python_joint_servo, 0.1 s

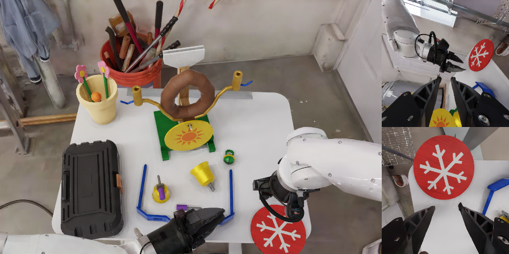R joints 23 -29 -53 -114 -34 -28 45, 351 -253 38, 10 0 -99, 1 100 0, 50. L joints 38 -45 26 -119 24 21 35, 280 -99 126, 51 -86 -5, -26 -10 -96, 27. Camera 7 -15 868, 56 -3 -83, -1 -100 3
right.servo_j([0.409, -0.511, -0.923, -1.994, -0.597, -0.486, 0.786])
right.gripper.move(0.050)
left.servo_j([0.659, -0.784, 0.459, -2.072, 0.411, 0.371, 0.603])
left.gripper.move(0.027)

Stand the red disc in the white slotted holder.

left.servo_j([0.697, -0.853, 0.478, -1.991, 0.454, 0.388, 0.633])
left.gripper.move(0.028)
